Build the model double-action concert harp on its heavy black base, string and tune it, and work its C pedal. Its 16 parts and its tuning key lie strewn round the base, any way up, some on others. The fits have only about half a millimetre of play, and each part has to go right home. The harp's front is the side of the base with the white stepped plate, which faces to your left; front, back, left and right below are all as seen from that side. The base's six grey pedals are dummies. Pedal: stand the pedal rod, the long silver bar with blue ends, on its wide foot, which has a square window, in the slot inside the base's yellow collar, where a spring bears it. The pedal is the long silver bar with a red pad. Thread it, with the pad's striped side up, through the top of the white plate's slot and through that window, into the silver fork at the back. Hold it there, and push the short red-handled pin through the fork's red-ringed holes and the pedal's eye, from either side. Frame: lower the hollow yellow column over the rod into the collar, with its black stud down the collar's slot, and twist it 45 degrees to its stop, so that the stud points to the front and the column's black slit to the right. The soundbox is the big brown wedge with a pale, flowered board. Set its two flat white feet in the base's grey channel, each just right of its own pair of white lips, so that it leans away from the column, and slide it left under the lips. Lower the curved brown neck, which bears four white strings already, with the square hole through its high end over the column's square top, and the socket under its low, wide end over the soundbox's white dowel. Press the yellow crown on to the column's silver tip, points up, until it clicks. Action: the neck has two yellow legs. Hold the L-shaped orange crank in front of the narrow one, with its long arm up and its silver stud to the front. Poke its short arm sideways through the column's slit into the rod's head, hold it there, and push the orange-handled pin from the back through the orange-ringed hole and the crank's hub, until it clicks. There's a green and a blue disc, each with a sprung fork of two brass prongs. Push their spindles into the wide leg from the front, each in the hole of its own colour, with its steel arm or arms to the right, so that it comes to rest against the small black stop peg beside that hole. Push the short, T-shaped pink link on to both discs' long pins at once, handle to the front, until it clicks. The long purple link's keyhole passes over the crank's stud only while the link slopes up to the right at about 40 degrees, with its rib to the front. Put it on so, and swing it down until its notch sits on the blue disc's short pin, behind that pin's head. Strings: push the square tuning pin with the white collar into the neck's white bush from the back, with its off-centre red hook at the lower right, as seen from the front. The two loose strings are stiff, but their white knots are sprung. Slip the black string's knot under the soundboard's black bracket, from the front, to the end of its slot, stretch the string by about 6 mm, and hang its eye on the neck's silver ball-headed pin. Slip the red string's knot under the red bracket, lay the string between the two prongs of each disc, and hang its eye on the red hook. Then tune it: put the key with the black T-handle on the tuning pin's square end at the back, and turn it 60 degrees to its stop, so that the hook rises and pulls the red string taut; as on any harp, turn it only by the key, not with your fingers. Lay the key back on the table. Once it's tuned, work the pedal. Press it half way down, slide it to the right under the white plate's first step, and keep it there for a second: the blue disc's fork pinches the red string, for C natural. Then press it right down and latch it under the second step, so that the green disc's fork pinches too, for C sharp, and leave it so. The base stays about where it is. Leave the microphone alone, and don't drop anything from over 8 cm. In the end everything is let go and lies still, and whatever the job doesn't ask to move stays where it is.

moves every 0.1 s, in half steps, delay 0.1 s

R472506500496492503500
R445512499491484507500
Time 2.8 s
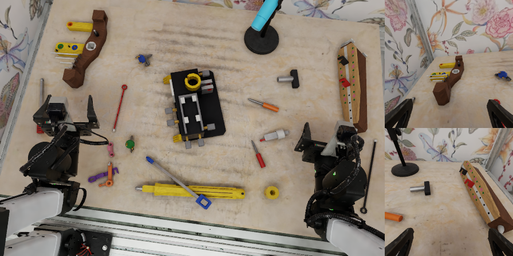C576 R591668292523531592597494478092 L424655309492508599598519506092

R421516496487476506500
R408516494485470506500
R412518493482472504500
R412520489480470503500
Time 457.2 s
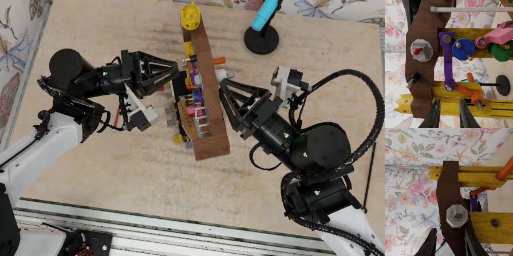C576 R515607295428498570499600502035 L494619310599496516504600500023

R538512497496512499500
R538512499496512499500
R535514505496514499500
R534516510496514499500
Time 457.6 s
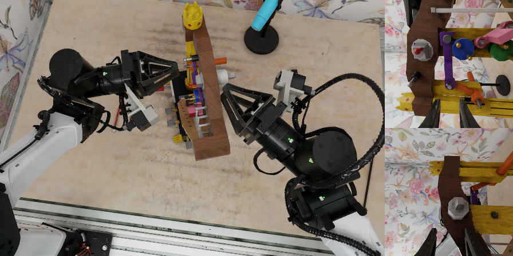C576 R516607293427498569499600502035 L494619310599496516504600500023

R532518512494516499500
R532518514494516499500
R532516514496516499500
R532514514496516501500
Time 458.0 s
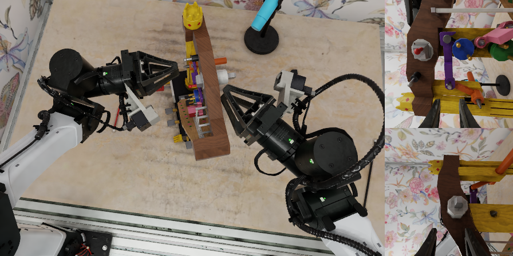C576 R516607292427498569499600501035 L494619310599496516504600500023

R528512512496514501500
R519506510498510500500
R511502507498506500500
R504500503
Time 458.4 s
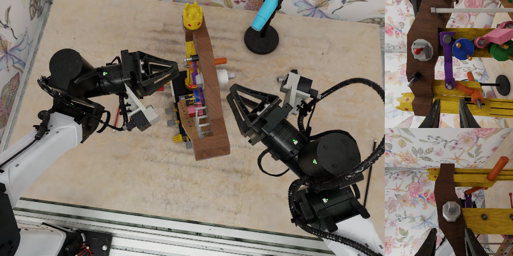C576 R519609294431500572500600500035 L494619310599496516504600500023

hold
hold
hold
hold
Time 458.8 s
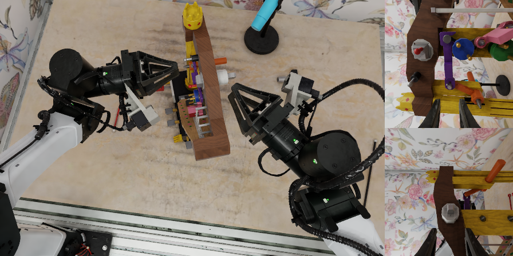C576 R520609294432500573500600499035 L494619310599496516504600500023

R518510498503504494500
R536524497506508485500
R556542497509512475500
R564552498510514466500
R560552496510510466500
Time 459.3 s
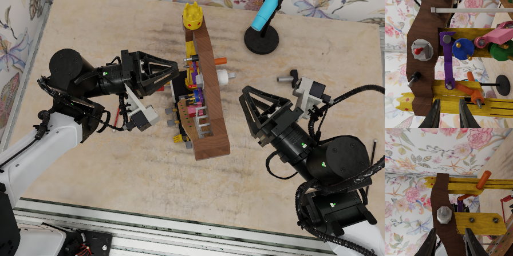C576 R527613294437503577505600501035 L494619310599496516504600500023

R558556496507510465500
R558558496507508463500
R558560496505508463500
R560562496505508461500
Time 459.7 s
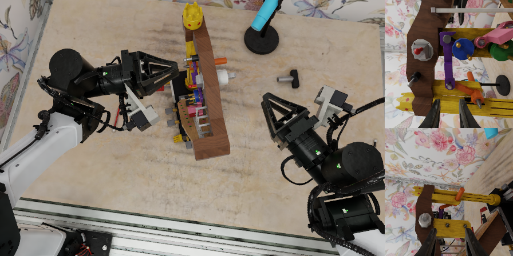C576 R539621294445510583521598502035 L494619310599496516504600500023

R560562494505508459500
R554556495505506461500
R554556495503506461491
R558556494501506460491
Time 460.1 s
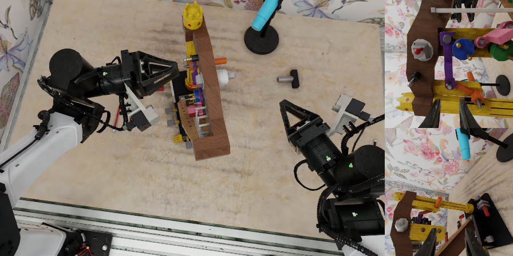C576 R550629294454518587537593500033 L494619310599496516504600500023

R558556494499506462495
R559558492497506462500
R559560492495506464500
R563562492493506465500
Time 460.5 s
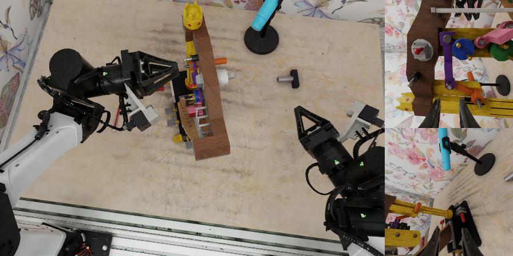C576 R561637293465527590552585495026 L494619310599496516504600500023

R542546494494502473500
R543548492492502473500
R549554491488504473500
R563566490486506470500
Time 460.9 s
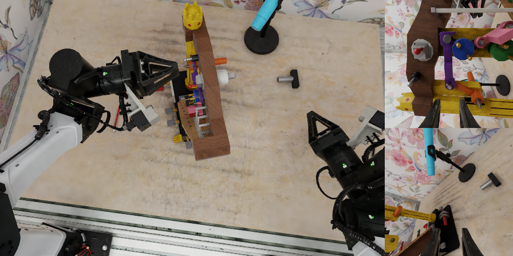C576 R571643292474532591563577491026 L494619310599496516504600500023

R549558491487504476500
R547560490486500474500
R553560487484500470500
R563564486484500468500
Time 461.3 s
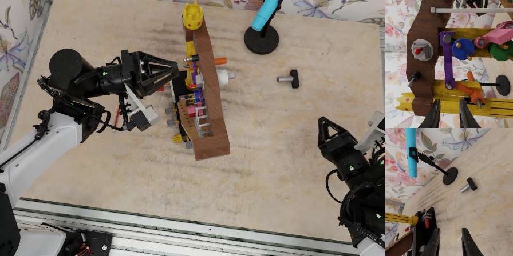C576 R581649291483540590571568483026 L494619310599496516504600500023

R568566481481500464500
R568564479481496460500
R556556480483494464500
R558554480483490462500
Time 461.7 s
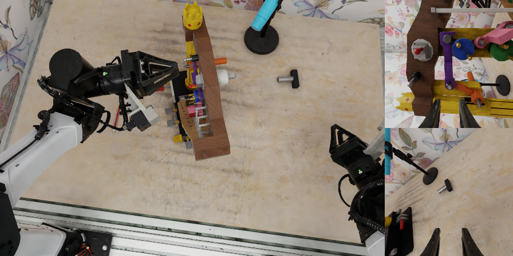C576 R593657288493549587580555475026 L494619310599496516504600500023

R562552480482488458500
R554544483483488464500
R556540482483486462500
R560536482485484460500
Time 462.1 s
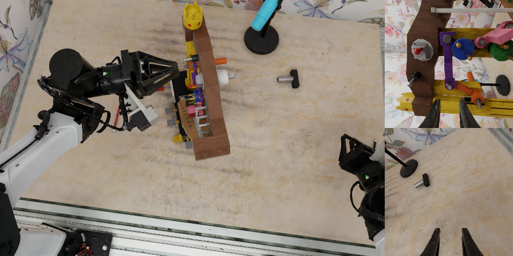C576 R603665283501557582588538472026 L494619310599496516504600500023

R556530484487486463500
R562532480485488466500
R564532479484488468500
R570534477482490468500
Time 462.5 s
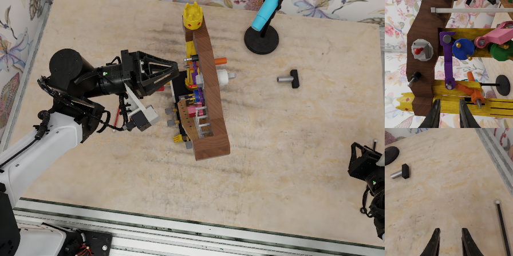C576 R614671279509563577595519473026 L494619310599496516504600500023

R549526486487492476500
R541522487487494481500
R539520489490496485500
R543520486490498487500
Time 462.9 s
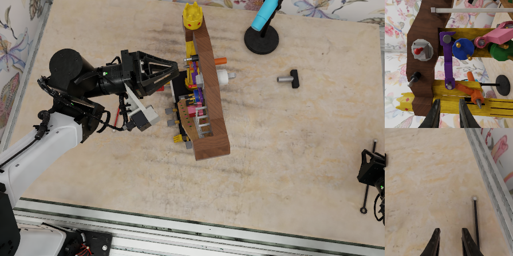C576 R621674275515566573596508473026 L494619310599496516504600500023

R541520487490500489500
R531512494493498491500
R526510501495498493500
R522508501
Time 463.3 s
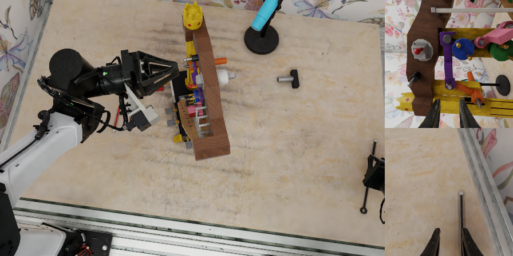C576 R627677272520569570596502471026 L494619310599496516504600500023

R520510501498500498500
R520508501500502498500
R523506503500502498500
R523506503499502496500
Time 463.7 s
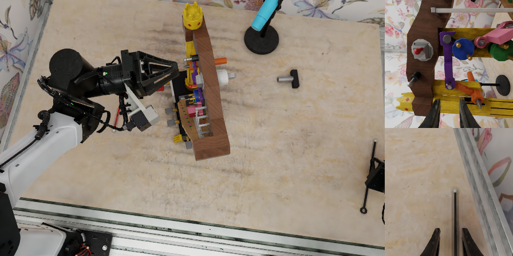C576 R629678271522570568595501469026 L494619310599496516504600500023

R519506506
R513502508
R509500509
R507498509
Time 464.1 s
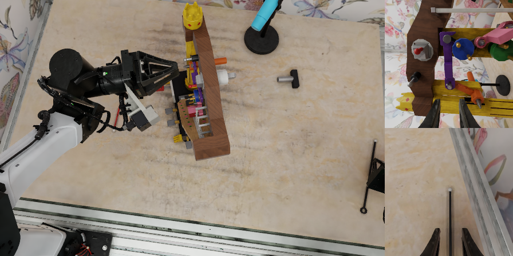C576 R631679270523570567595500467026 L494619310599496516504600500023

R507498509
R507500509
R505500509
R503500506
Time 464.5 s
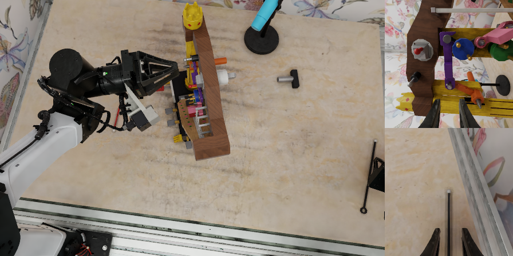C576 R632679271524570567595499468026 L494619310599496516504600500023

hold
hold
hold
hold
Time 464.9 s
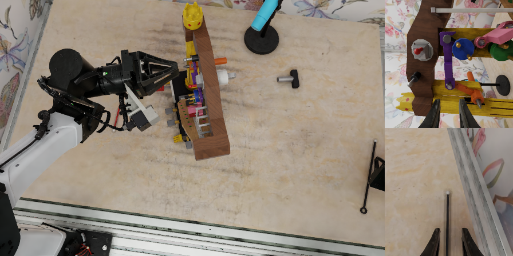C576 R632679271524570567595499468026 L494619310599496516504600500023

hold
hold
hold
hold
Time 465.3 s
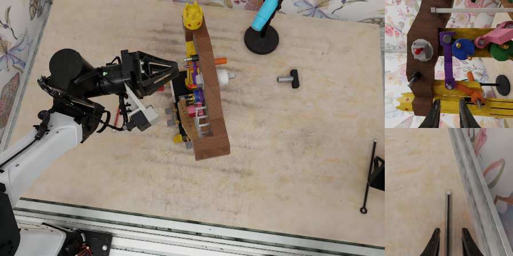C576 R632679271523570568595499469026 L494619310599496516504600500023

R499510510
R499522522498500502500
R500528528
R502526530
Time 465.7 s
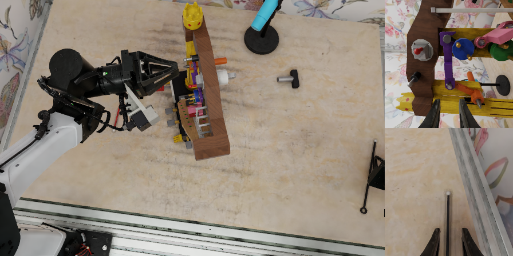C576 R632681273522570567595500469026 L494619310599496516504600500023

R505518526
R509512523
R508506517
R506506515
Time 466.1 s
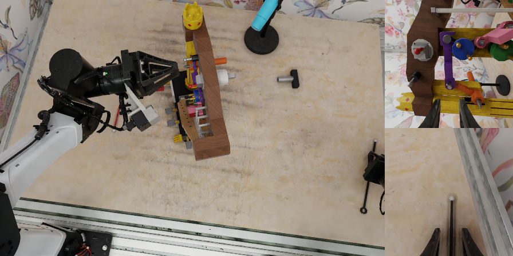C576 R632685276521571567595501470026 L494619310599496516504600500023

R506508513
R506510511
R504512512
R504512514
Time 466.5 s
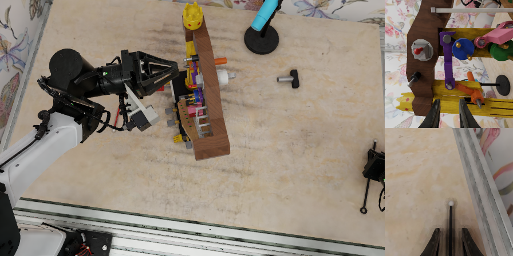C576 R633687278521570568595500470026 L494619310599496516504600500023

R504510512
R501506508
hold
hold
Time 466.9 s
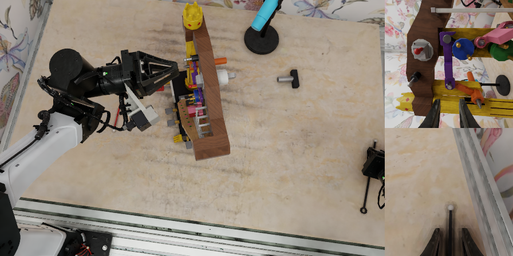C576 R634688279522570568595500470026 L494619310599496516504600500023

hold
hold
hold
hold
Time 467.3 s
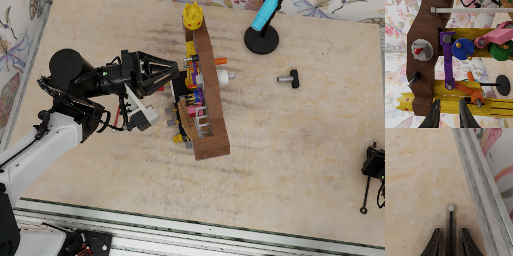C576 R634688280522570568595500469026 L494619310599496516504600500023

hold
hold
hold
hold
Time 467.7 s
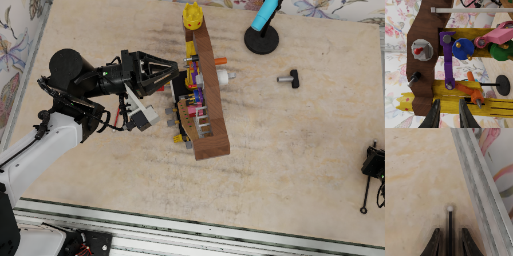C576 R634688280523570567595499468026 L494619310599496516504600500023

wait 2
R498502498498498502474
R498502498498498500474
R498502498498498500491
hold
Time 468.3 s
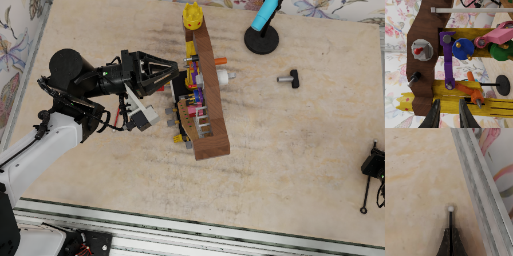C576 R634688280523570567595500468003 L494619310599496516504600500023

hold
hold
hold
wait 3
R499482496 L495496493494494499500
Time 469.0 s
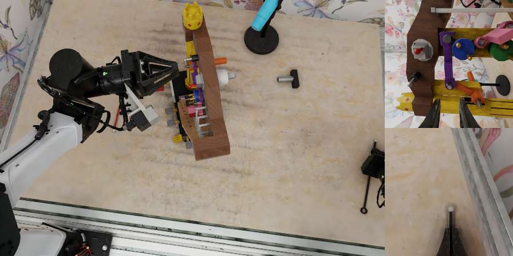C576 R634688280523570567595499468003 L494619310599496516504600500023

R501462496 L490492485487488496500
R485450496497500506497 L484480472479480491500
R470438500499498508497 L481462462474472485500
R446440505499502520497 L486448455473468479500
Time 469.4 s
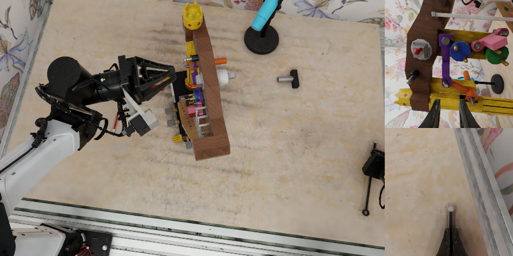C576 R632685279521573565595501469003 L492619307597496522506600494023

R424452504494508531497 L495444450471468476500
R438470502494510529498 L498462470475474479500
R435476497493518535498 L497468474475476477500
R434474493491524540497 L494474473471476476500
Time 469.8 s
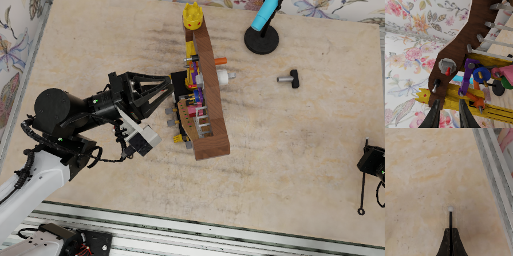C576 R622679280511578562595511469003 L491612298593490534516598485023

R423466494487530542497 L497470460472478473519
R419458497487532540498 L496458456478480473519
R445466495490528530498 L493466475483484480510
R446472489486530528498 L494478483481486480500
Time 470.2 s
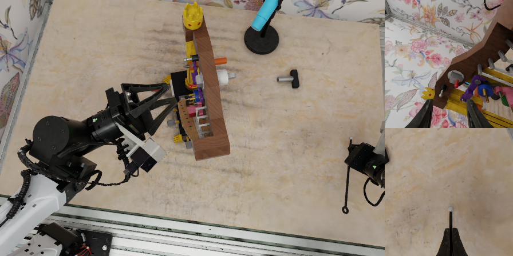C576 R609676280501583556588526460003 L492607291589484543528593477042

R442472486484532530497 L498484482481486480500
R446470491487528524497 L501488478484488484500
R442462491487528522497 L499480474485490482500
R440462488485530522497 L497476476487488480500
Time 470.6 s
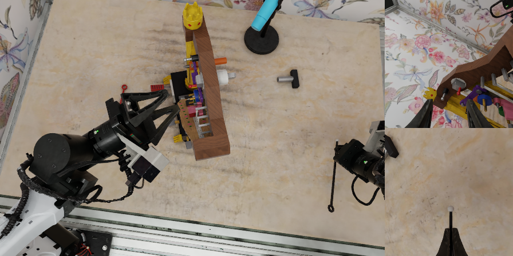C576 R598673278493588547578534448003 L493604287585480548537588471042

R438462488485528522497 L497482476485490482500
R433460485483526520497 L499482474485492482500
R433458481482526518497 L497480474485492480500
R427456479480524517497 L498482472485492480500
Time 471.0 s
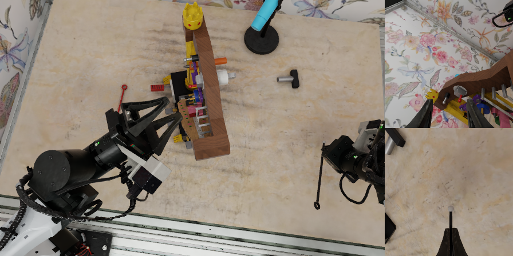C576 R587670277487591540571537440003 L494602282583476551544584468042

R451466482485520512497 L496488482488492485500
R451466482487518510497 L495488476486494484500
R447464479487516510497 L498490468483494480500
R431456479487512510497 L504488455481498476500
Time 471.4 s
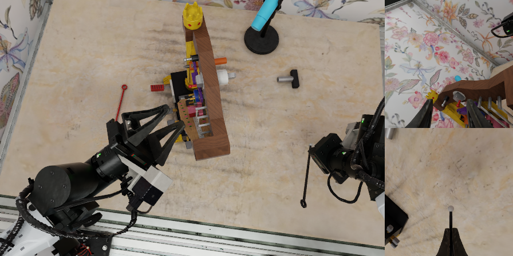C576 R576666275482593532565535433003 L495600278580474554550578464042

R450458484491512507498 L500488470483496480500
R451460482491514505497 L495490474481496480500
R446460477489514508497 L496496472479496479500
R430454475489512508497 L501498460475500477500
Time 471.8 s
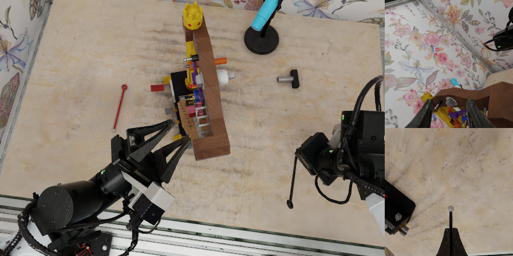C576 R566661272478594525563533429003 L497599271578471555556571457042

R451460482493512505497 L498498470482498482500
R453458480493514507497 L497498474480498483500
R450456476491518507497 L499504474478500483500
R434450472491516509497 L505512463474502483500
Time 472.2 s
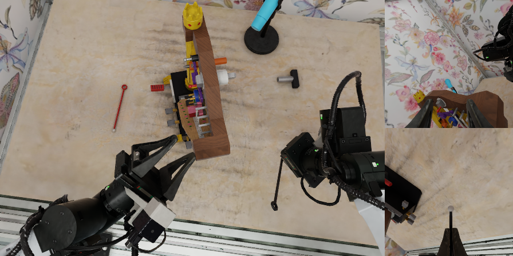C576 R555656270475595521560532427003 L499600265578471556560562449042

R453460480495516507497 L501508476480500487500
R455460478493516507497 L506518467474502487500
R450458474491516507497 L515528458466504486500
R451458478495514507497 L516530455468506488500
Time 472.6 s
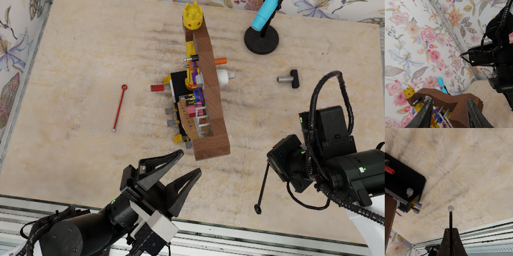C576 R546651267473595517557530424003 L502602259578473556561552440042

R459466481495512505497 L519538457466504490500
R472474484494512503497 L521548461463502495500
R476476487496510503497 L524552456465504497500
R485484494498510502497 L523548463470504500500
